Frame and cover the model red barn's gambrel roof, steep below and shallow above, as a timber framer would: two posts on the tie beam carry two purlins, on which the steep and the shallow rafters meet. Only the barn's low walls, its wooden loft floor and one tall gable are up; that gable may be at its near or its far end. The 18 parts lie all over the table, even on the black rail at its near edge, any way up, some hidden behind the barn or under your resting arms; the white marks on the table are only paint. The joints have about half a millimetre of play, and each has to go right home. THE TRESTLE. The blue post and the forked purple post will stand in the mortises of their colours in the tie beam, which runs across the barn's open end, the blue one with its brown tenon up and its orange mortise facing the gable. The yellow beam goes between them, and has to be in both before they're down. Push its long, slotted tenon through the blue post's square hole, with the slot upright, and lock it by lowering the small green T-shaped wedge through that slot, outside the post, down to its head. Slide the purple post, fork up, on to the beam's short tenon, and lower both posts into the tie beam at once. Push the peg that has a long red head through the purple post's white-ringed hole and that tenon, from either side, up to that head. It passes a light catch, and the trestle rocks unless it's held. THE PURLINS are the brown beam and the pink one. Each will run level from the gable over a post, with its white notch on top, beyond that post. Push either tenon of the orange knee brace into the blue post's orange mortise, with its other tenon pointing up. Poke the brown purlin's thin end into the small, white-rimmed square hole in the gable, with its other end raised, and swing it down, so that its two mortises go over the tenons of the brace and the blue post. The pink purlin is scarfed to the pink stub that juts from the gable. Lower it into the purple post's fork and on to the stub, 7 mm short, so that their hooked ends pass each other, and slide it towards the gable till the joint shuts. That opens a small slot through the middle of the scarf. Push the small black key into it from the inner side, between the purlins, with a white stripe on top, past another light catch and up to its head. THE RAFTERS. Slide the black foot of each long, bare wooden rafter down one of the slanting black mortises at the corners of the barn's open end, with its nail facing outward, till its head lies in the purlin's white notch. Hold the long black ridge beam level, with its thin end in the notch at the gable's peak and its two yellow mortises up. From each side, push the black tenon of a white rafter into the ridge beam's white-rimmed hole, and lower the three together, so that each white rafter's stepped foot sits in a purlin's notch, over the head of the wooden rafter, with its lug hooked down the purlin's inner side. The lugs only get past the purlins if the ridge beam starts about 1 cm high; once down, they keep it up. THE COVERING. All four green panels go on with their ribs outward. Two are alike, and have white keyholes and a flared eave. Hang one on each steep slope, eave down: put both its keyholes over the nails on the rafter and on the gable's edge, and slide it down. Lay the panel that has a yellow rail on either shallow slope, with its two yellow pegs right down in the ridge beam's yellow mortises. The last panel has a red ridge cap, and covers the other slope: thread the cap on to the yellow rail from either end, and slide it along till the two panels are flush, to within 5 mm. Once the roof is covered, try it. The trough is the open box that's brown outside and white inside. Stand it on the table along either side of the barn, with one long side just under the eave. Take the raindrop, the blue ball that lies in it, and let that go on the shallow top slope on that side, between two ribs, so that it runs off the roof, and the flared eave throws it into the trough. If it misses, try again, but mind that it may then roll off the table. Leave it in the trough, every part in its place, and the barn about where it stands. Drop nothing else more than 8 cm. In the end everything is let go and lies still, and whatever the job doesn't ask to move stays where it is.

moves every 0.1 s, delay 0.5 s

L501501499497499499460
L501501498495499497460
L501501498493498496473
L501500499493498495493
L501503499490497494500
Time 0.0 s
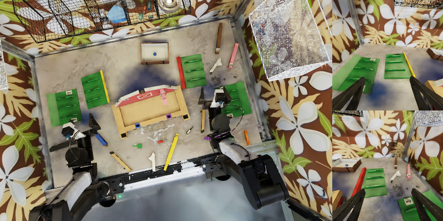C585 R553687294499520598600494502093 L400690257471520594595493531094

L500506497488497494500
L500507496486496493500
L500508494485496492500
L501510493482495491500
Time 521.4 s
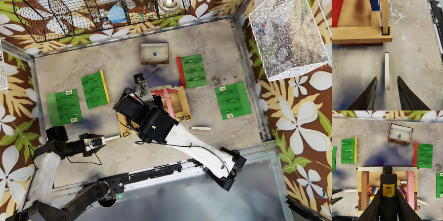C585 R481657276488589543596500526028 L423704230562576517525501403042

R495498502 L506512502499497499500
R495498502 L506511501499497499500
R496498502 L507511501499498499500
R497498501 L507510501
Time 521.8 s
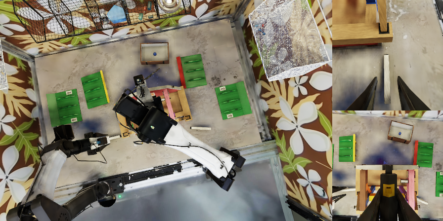C585 R481659275490590542596499527028 L426710231562577516523501403042

R498499501 L505508500
L503506500498497499500
L502504499498497499500
L503504498498498498500
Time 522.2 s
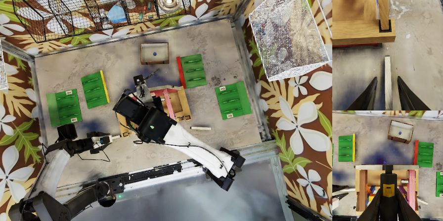C585 R481659275489590542596499527028 L427713232562577517524502403042

L503503497498498498500
L503503497
L502502498
L502501499
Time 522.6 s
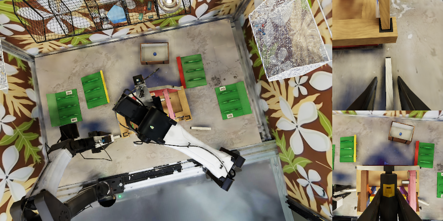C585 R480659275488590543596500527028 L428714232561577517524503403042

hold
hold
hold
L500500500500500500460
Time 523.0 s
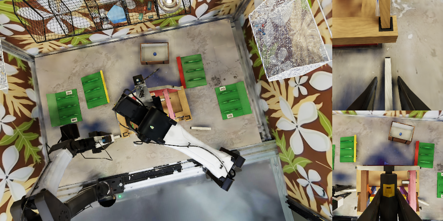C585 R480659275488590543596500527028 L429715232562577517525501403042

L500500500500501500460
L500500500500501500480
L500500500500501500490
L500500500500500501490
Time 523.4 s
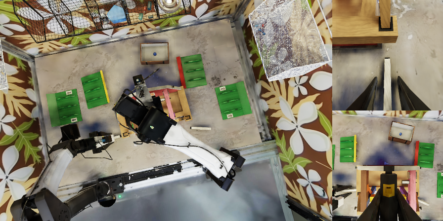C585 R480659275488590543596500527028 L429715232562576517526500403042

L500500500500500501489
hold
hold
hold
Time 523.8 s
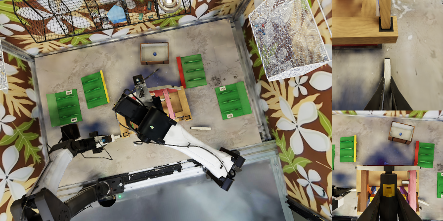C585 R480659275488590543596500527028 L429715232563576517526500403011

hold
R501500501
hold
R501501501
R501501501
R501503501
R501504501
R501505501
R501506501
R502508501
R503508500
R503507500
R503505500
R504505499
R504504499
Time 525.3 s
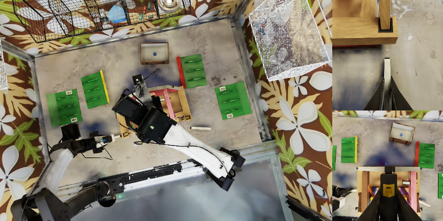C585 R480659275487589543596500527028 L429715232562576517526500403012

R505504498
R505504498
R505504498
R504504497
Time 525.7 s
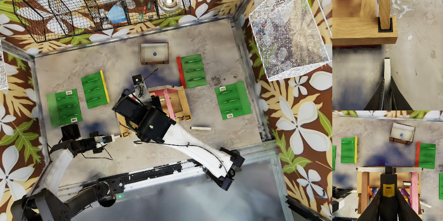C585 R479660276487589543596501527028 L429715232562576517526501403012

R504504497
R504504497
R504504497
R500500500500500500490
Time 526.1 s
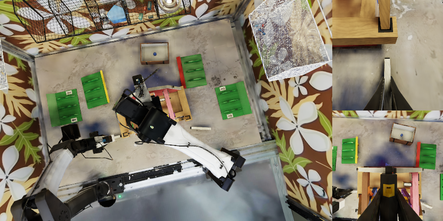C585 R479660276486589544596501527028 L429715232562576517526501403012

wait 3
R501498499498500502490
R502497499497501504490
R503497499497500505490
R503497498497500505490
R503498499498500504490
R501498501499500503490
R498492505502501504490
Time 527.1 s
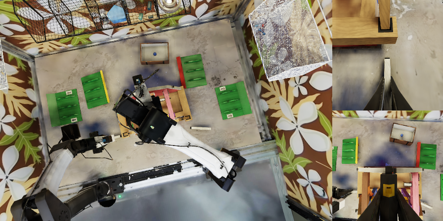C585 R479660276486589544596502527028 L429715232562576517526501403012

R498488507504501505490
R499488508504501505490
R499488508504501505490
R499487509505502505490
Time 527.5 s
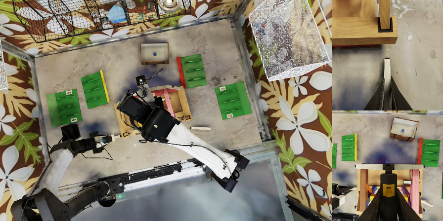C585 R481662274485591539596504528028 L429715232562576517526501403012

R499486510505502505490
R498487509505502504490
R498488508506502503490
R497489508506502502490
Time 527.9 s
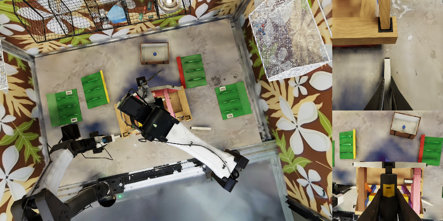C585 R481664273486592537596504528028 L429715232562576517526501403012

R497490509506502501490
R497489509506502501490
R498489510506502501490
R498489510506502501490
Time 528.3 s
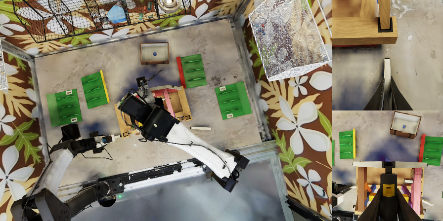C585 R481664273485592537596504528028 L429715232562576517526501403012

R498489510506502501490
R498489510506502501490
R498489510506502501490
R500500500500500500490
R500500500500500500490
R500503498
R500503498
R499505498500500499490
R498506499502501499490
R498507500502501498490
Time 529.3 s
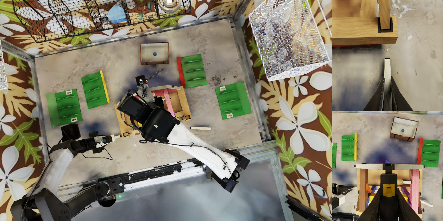C585 R481661274485591539596504528028 L429715232562576517526501403012

R498509501501501497490
R498511501
R498513502
R498514502
R497516502
R497517502
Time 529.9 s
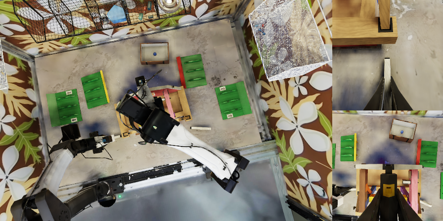C585 R481661274486590542596502528028 L429715232562576517526501403012

R497519501
R497519501
R498518500
R498515500
R498515499
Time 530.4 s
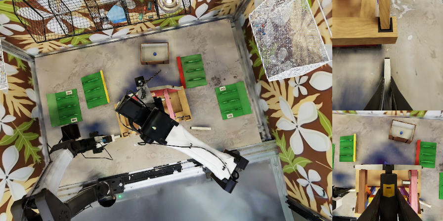C585 R481661275487589543596501528028 L429715232562576517526501403012

R498514499
R498514499
R498513499
R498511499
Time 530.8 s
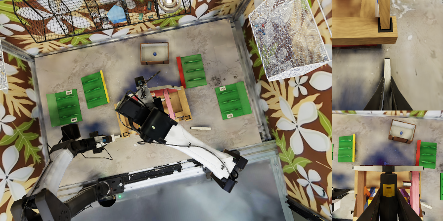C585 R481663275487589543596500527028 L429715232562576517526501403012

R498508499
R498505499
R498503499
R498502499
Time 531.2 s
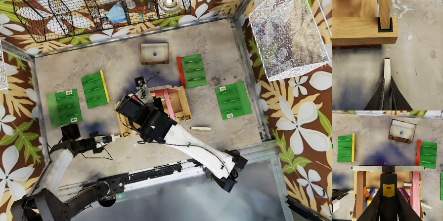C585 R481664275488589543596500527028 L429715232562576517526501403012

R499502498
R499502498
R499502498
R500500500500500500490
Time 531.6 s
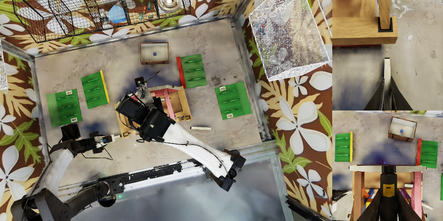C585 R481666275489590543596499527028 L429715232562576517526501403012

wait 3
R500499501 L499494500
R500499502 L499487500
R500499502 L499478499
R500499503 L500470500
R501499503 L499468492501500497490
R501499502 L497470481501499496490
R501499502 L496468472501499495490
R501499502 L498465468501499494490
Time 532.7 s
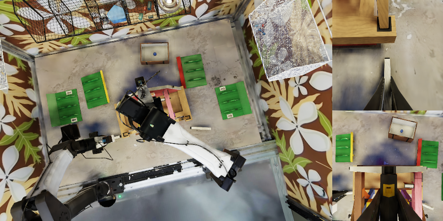C585 R480666275488590543596500527028 L429714231561578516526500403012

R501499502 L507460469501499491490
R501499502 L514456473502499489490
L519453478503499487490
L524450487504499485490
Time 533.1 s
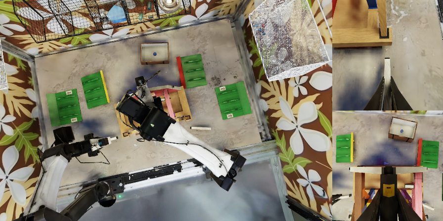C585 R480666276488590542596500527028 L426705229559578519527503404012

L528449494504498484490
L532448499504498483490
L537450504504498482490
L540452508503498481490
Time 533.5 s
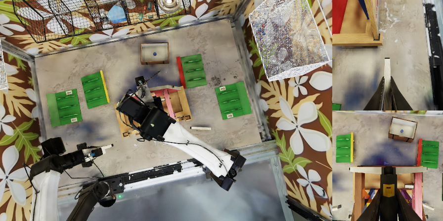C585 R480666276488590542596500527028 L425695221559578523529506405012

L540454511502497481490
L540457515501497481490
L540458521501497481490
L539460524502498481490
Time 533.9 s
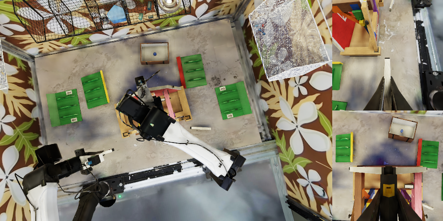C585 R480666276488590542596500527028 L431683218564572527530509405011

L539463527502498482490
L539464530502499482490
L533467527503499484490
L532469531503500484490
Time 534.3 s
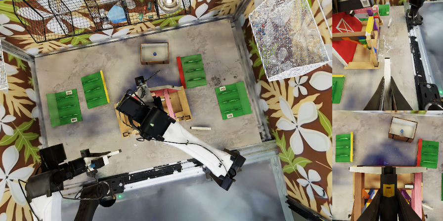C585 R480666276488590542596500527028 L442673220572564526529507405012

L534472534503501485490
L531475531503502487490
L526478531504502488490
L522480531505501490490
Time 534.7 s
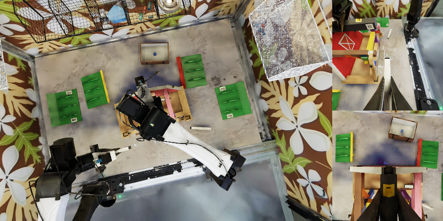C585 R481666276488590542596500527028 L454667225578557525529502404012

L517482524505502491490
L517484523505502492490
L515485522505502492490
L516486521505503493490
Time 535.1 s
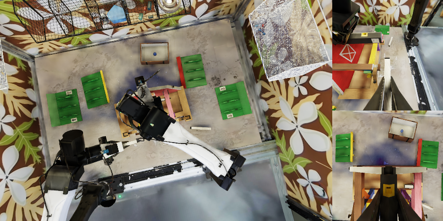C585 R481666276488590542596500527028 L462665232583551524529498404012

L513490517505503494490
L510491512506503494490
L508493508506503495490
L508497506505503495490
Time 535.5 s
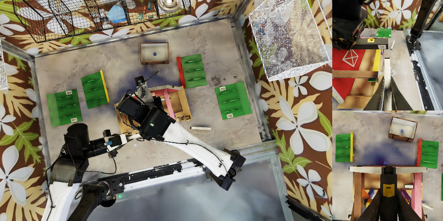C585 R481666276488590542596500527028 L465665238584548525530497405012

L507501504503503495490
L509502503502503496490
L511499504502503496490
L510496504502503496490
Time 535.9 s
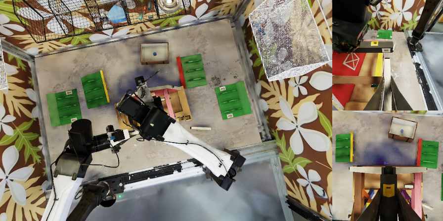C585 R481666276488590542596500527028 L467665242585546525530497405012

L507496504502502496490
L505497504502501497490
L505497503502501497490
L504497503502502497490
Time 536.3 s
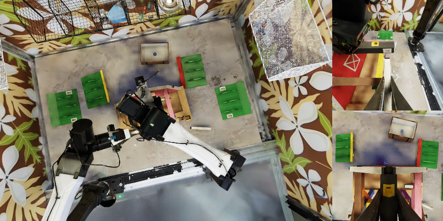C585 R481666276488590542596500527028 L468666242586545525529498404012

L504497502502502497490
L504496502502502497490
L504497500501502497490
L503497499500502498490
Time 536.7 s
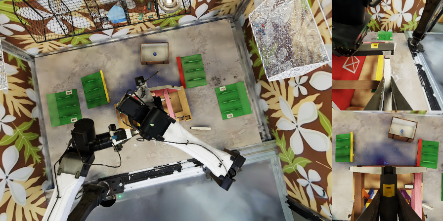C585 R481666276488590542596500527028 L469666243586544525529498404012

L502499498
hold
hold
hold
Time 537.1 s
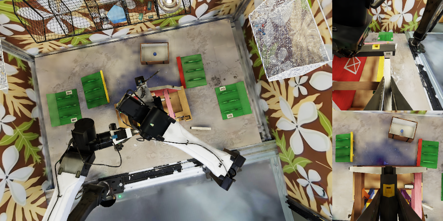C585 R481666276488590542596500527028 L470666244586543526529500404012

hold
hold
R500499500 L501500500
R500499499 L502500500
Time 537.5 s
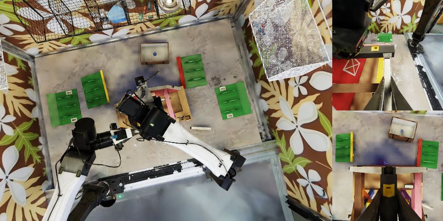C585 R481666276488590542596500527028 L471665244587542525528499404012

L504501501
L504501502500500499490
L504501503
L503501504501499498490
L502501503
L501502503
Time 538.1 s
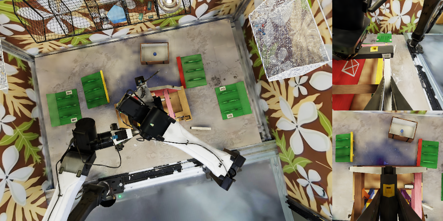C585 R481666276488590542596500527028 L471665243588542524527499404012

L500501502
L500501502
hold
hold
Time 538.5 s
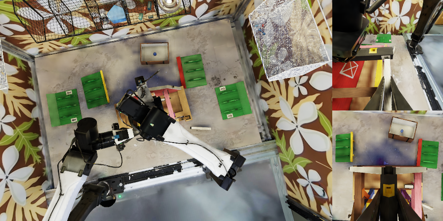C585 R481666276488590542596500527028 L472665243588541524526499404012

hold
hold
hold
hold
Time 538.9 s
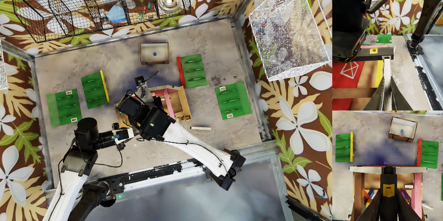C585 R481666276488590542596500527028 L473665244588540524527499404012

hold
L501501500
L502501501
L503501501
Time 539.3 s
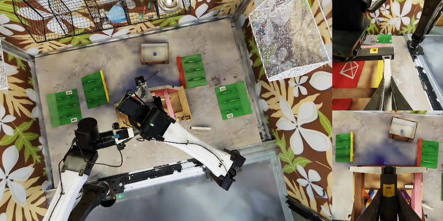C585 R481666276488590542596500527028 L473666244588540524527499404012

L503501501
L503501501501499499490
L504501501
L505501501501499498490
L505500502
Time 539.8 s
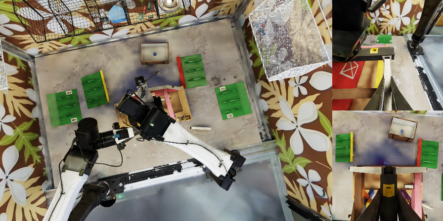C585 R481666276488590542596500527028 L473666244589540524527499404012

L505500502502500498490
L505500501502500498490
L503500501
L502500501
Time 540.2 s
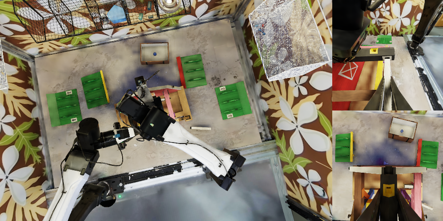C585 R481666276488590542596499528028 L474666244589538525527498404012

hold
hold
hold
hold
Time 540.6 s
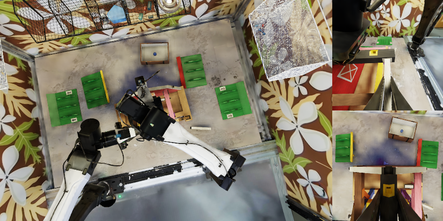C585 R480666276488590542596500527028 L475667245590536525527499404012

hold
L500501501501500499490
L500501501501500497490
L500501501501500496490
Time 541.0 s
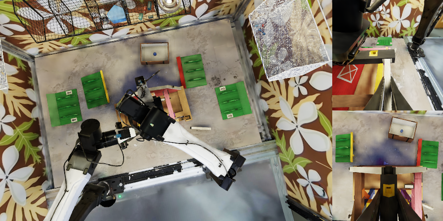C585 R480666276488590542596500527028 L475667245590535525527499404012

L501502501501500495490
L500502501501500494490
L500502501501500494490
L500502501501500494490
L500502501501500494490
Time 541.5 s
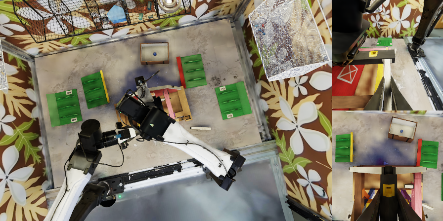C585 R480666276488590542596500527028 L475667245591534526527500404012

L500502501501500495490
L500502501501500495490
L499501501500500497490
hold
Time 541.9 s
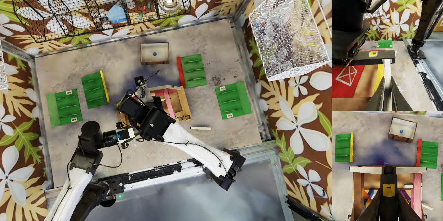C585 R481666276489590542596499528028 L476667245592528526527501404012

hold
hold
hold
hold
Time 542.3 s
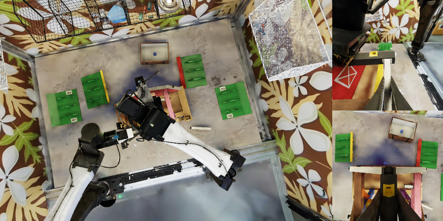C585 R481666276489590542596499528028 L476668245594523527527500404012

R500500500500500501516
R500500500500500501516
R500500500500500501514
R498501497
R496501496499497501500
R496499496499497501500
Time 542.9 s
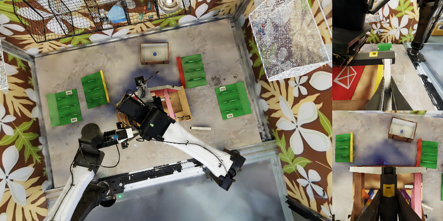C585 R480666276489590543596499527028 L476668245594522526527500404012

R496498496499497501500
R497498496499498501500
R498498497
R498498498
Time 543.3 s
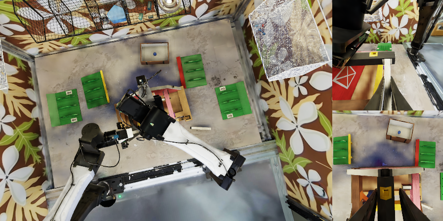C585 R481666277490589544597498525042 L476668245594522526527500404012

R499498498
R499498499
hold
hold
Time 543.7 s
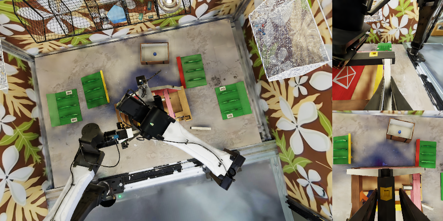C585 R481666277490589544597499525042 L476668245594522526527499404012

hold
R500496498500500500516
R500493496500499500516
R500491495500499500509
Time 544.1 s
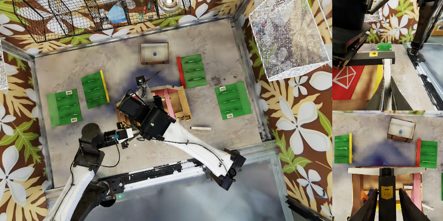C585 R481666276489590543597500526042 L476668245594522526527499404012

R500490494
R500487492
R501484490
R503481487
R505480485499499499500
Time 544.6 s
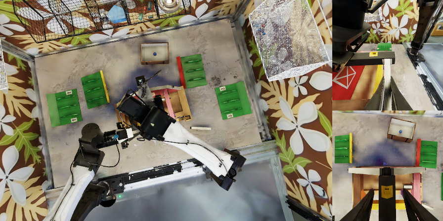C585 R481665276489590543597500526057 L476668245594522526527499404012

R513478479500493500500
R520476474501487501500
R519482478501488500500
R518482477502484501500
